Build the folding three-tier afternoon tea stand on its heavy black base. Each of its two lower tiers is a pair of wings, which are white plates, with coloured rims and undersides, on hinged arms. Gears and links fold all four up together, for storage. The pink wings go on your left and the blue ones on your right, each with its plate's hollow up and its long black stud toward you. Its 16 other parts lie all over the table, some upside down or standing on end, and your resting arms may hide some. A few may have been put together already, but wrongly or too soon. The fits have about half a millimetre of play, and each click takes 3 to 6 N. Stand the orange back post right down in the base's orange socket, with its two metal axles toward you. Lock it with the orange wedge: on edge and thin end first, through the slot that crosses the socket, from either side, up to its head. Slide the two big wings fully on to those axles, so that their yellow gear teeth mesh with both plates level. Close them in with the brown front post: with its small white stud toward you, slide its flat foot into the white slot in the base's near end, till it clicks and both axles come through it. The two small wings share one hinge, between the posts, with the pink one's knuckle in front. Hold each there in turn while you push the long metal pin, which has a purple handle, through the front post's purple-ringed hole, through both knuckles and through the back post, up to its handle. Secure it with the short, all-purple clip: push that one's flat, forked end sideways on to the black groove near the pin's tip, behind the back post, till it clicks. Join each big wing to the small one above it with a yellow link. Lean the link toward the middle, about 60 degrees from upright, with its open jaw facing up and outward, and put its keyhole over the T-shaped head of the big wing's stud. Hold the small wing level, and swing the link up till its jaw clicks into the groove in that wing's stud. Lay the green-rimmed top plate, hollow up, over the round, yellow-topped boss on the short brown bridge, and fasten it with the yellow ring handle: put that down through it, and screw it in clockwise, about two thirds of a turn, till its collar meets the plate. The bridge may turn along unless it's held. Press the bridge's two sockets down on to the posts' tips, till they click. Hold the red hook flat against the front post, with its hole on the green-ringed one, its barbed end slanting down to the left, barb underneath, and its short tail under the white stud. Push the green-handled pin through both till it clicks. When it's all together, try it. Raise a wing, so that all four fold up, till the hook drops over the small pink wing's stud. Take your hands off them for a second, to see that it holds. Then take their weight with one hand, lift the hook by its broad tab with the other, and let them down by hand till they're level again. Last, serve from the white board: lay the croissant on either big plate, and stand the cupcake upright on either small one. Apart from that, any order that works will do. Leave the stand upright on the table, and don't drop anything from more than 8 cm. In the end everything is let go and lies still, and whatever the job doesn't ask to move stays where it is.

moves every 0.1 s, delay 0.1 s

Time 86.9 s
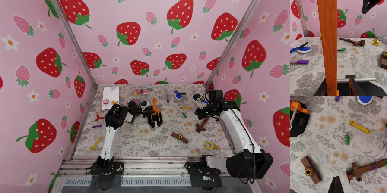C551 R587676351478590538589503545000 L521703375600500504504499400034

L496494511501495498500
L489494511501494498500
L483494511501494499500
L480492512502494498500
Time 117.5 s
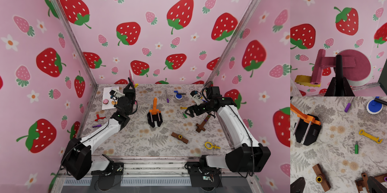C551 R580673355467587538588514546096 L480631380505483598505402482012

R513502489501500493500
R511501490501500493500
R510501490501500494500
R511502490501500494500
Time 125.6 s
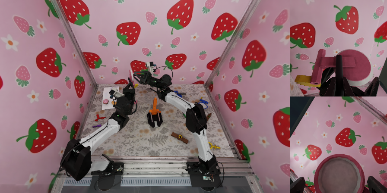C551 R484621389407464511479575563096 L480631379507483598505402482012

R490506499497497497500
R489506499497497497500
R491506500497498497500
R493507499498498497500
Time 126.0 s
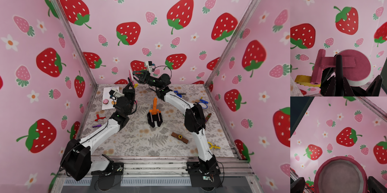C551 R482620389407464510477575562096 L480631379506483598505402482012

R495507499498498497500
R497507500498499497500
R497507500498499497500
R498507500498499497500
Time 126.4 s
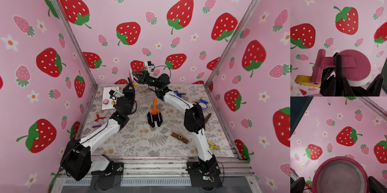C551 R481620389407464510477575562096 L480631379506483598505402482012

R498506500499499497500
R498504499
R499502499
hold
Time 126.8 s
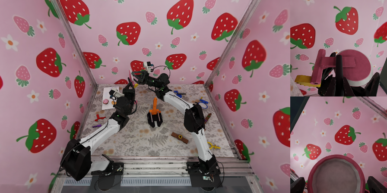C551 R481622389406467510479577560096 L480631379507483598505402482012

hold
R501498499
R501498499
R501498499
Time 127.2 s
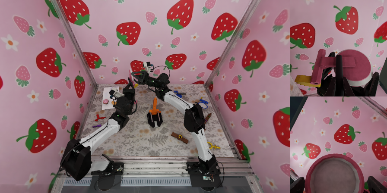C551 R480623389406468509479577560096 L480631379507483598505402482012

R501498499
R501498500
R501498500
R501498500
R501498500500500501460
R501498499500500501460
R501499500500500501460
R501499500500500501460
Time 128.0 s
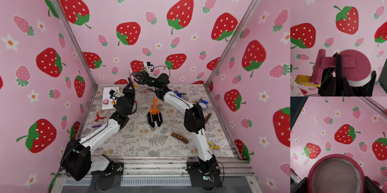C551 R480622389406467509479577561081 L480631379507483598506402483012

R501499500500500501460
hold
hold
hold
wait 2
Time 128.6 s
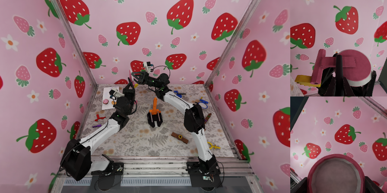C551 R481622389406467509479576561081 L480631379507483598506402482012

hold
L499500501500500499514
L500500501500500499513
L500501500500500499511
R499502501
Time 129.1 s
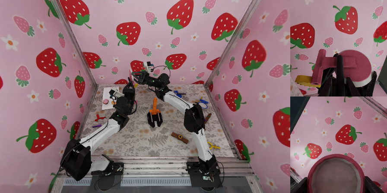C551 R481621388406466508478576561081 L480631379507482598505402482024

R499503502
R499503502 L500502501
R499503502 L500502501
R499503502 L500502501
R499503502 L500504493
R499503502 L499505487
R499503502 L498505484
R499502501 L497501482
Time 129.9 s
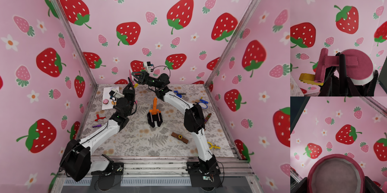C551 R481622388406466508478576561081 L480632378508483598505402482024

L497500485
L496501487
L495501488
L495501488
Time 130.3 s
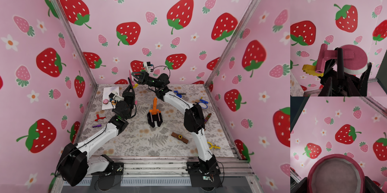C551 R481622388406467508478577561081 L481633374509482598504402482024

L496501488
L496501490
L497501493
L496501496
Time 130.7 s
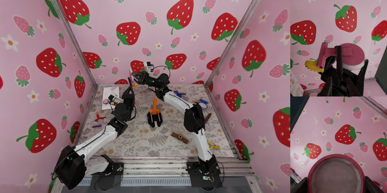C551 R481622389406467509478576561081 L480633371509482598503402481024

L497501497
L497501497
L497501497
L498500497
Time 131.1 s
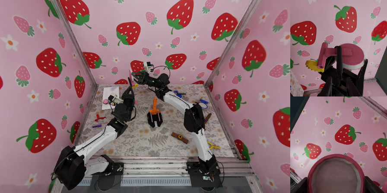C551 R481622389406467509478577561081 L480633370508482598504402481024

L498500499
hold
hold
hold
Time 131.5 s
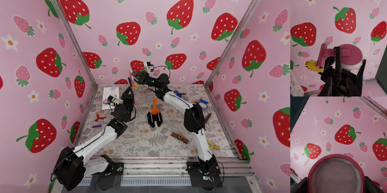C551 R481622389406467509478577561081 L479632370507481598505402481024

hold
hold
hold
hold
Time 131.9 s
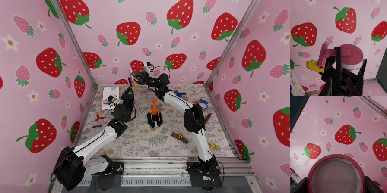C551 R480622389406467509478577561081 L479633370507482598505402482024

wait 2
L497504498499503504500
L495507497497505508500
L493511495495508513500
L494513495494510516500
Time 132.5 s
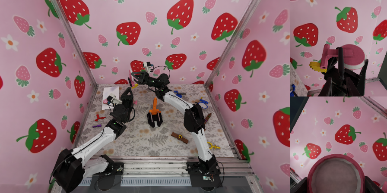C551 R480622389406467509478577561081 L478634369509484598509402483024

L497518494493513519500
L499523494491515522500
L500526493490517524500
L500528492490518525500
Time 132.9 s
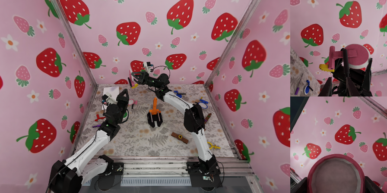C551 R480622389406467509478577561081 L472636367518491598523404487024

L501529490489519525500
L502528490489519525500
L501526489489520525500
L500521488491520525500
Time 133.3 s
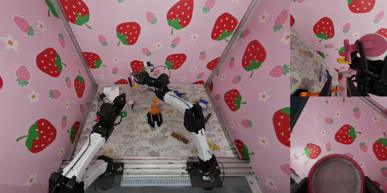C551 R480622389406467509478577561081 L469645365530509595544410494024

L499515487492520524500
L500512486493520524500
R503506487501501493490 L499512487493520523500
R505513473501503487490 L498514488493519522500
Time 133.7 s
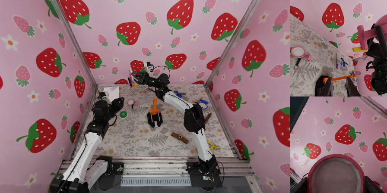C551 R480623389406467509479577560081 L465651362540527588563423495024

R506509470502502487490 L500513491494515517500
R509496462507502487490 L500513490494515516500
R511492461511503486490 L498511490495515516500
R512498467509503486490 L496507493497512514500
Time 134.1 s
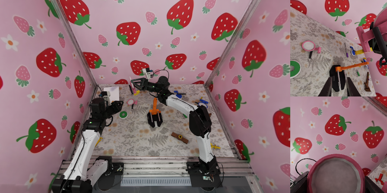C551 R481633381402483512493581558081 L463657359545541579575435492024

R511508470508503484490 L496508493496513515500
R510519472507504482490 L495510492495514516500
R509522476505504483490 L495507494496512514500
R509524475505503483490 L494508493496512515500
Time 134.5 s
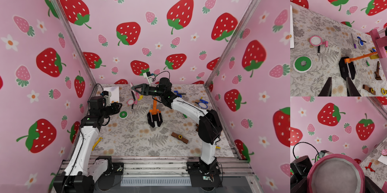C551 R483638371401499514508578561081 L461661357545553572583446487024

R510523475507503482490 L494509491495513516500
R511519478506503484490 L494507493496511514500
R511520477507503483490 L493508493496511515500
R511523477507503483490 L491511493495512516500
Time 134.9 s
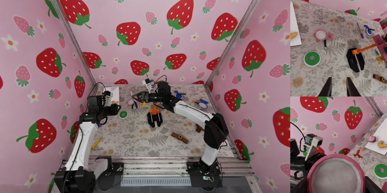C551 R485648364403517517524574563081 L459664355544563564589458480024

R511521479506503485490 L490509495496510515500
R511523478505503484490 L489510495495510516500
R512524478506503483490 L489511493495510517500
R512519480506502485490 L489509495495509516500
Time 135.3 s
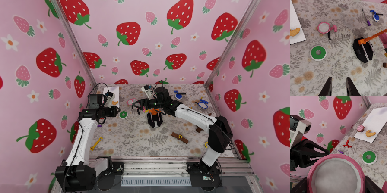C551 R487659358409534521540566563081 L457668353540573556591470473024

R512520479506502484490 L488510494495509516500
R512522480506503483490 L488511494494510517500
R511519481505503485490 L489509495495509516500
R512522480505503484490 L489510495495510516500
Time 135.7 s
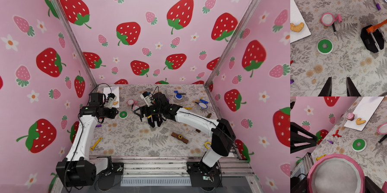C551 R489669351417550524553556564081 L453672351533581548592483466024

R513524481505504483490 L488511494495510517500
R513520484505504485490 L490509495495510515500
R513522484505504485490 L493505497496507511500
R513524485505504484490 L496500500498504506500
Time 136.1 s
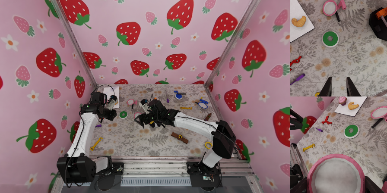C551 R491680344428564527563543565081 L450676349524588541591494458024

R512521486504504485490 L499498501499502503500
R512524487504504485490 L500497502
R512530489504504484490 L500497502
R513533490503505484490 L501496503
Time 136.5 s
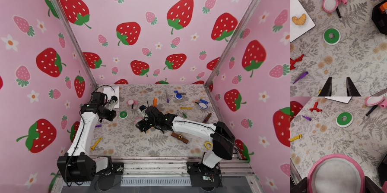C551 R494689339440573532570530564081 L449676348522589539590497456024

R512540492503505482490 L501497502
R512544494502505482490 L501499501
R512545495502505482490
R511533497501505487490
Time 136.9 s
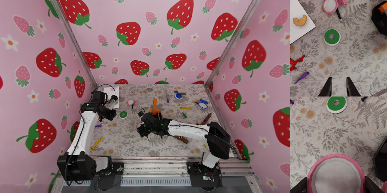C551 R496700335454581536576515564081 L449675349522589539590497456024

R510526502501505490490
R508522505501505492490
R507522506501504492490
R505521505500504492490
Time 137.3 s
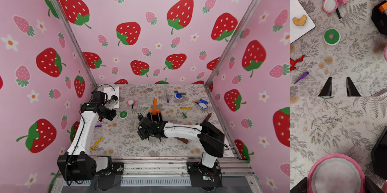C551 R498709335464585538578505562081 L449676349522590539590497456024

R503513504500503495490
R501505506500502498490
R499498509
R498497512
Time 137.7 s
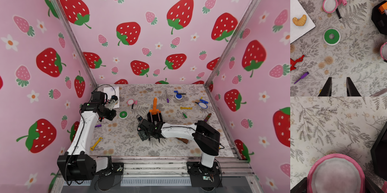C551 R500714335470587539579500561081 L449676349522590539590497456024

R497497513
R497497515
R497496514
R496496511
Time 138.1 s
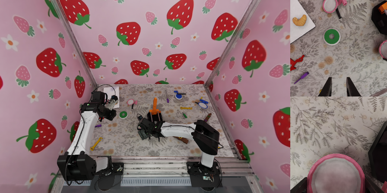C551 R500714338471587539580500560081 L449676349522590539590497456024

R496496507
R496496505
R496497504
R496497504
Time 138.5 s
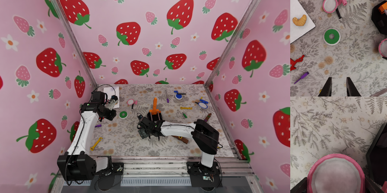C551 R500714339471587540580499560081 L449676349522590539590497456024

R496497504
R496497503
R498499501
hold
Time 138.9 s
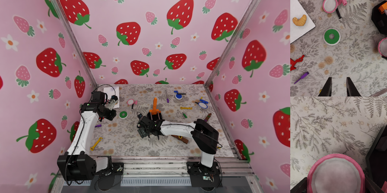C551 R499713340470587540580500560081 L449676349522590539590497456024

R501502499
hold
hold
hold
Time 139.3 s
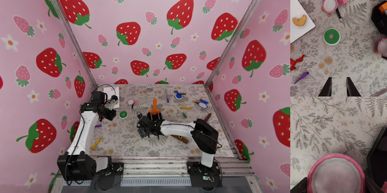C551 R499713340470587539580501560081 L449676349522590539590497456024

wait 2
R499498502501501500490
R499498505502501500490
R499498506
R500499506
R500499506
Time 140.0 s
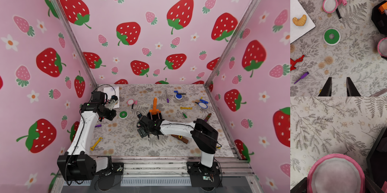C551 R499713340470587539580501560081 L449676349522590539590497456024

R500499506
R500498504
R500498503
R500499503
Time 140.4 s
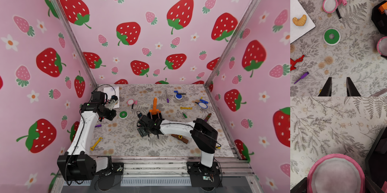C551 R499713341470587539580500560081 L449676349522590539590497456024

R500499503
R500499503
R499498503
R499499504
R499499505
R500500504
R500500503
R499499502
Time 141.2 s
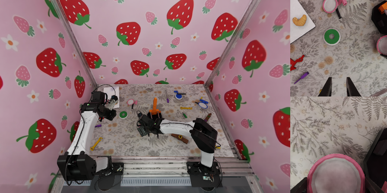C551 R499713342470587540580500560081 L449676349522590539590497456024

R499499501
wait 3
R499500504
R499500508
R498500513
R498499516
R497500516
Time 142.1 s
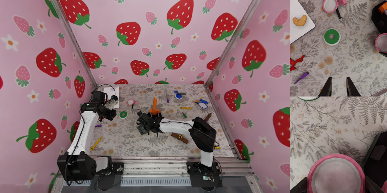C551 R499713346471586541581499559081 L449676349522589539590497456024

R497500515
R498501514
R499500515
R499500515
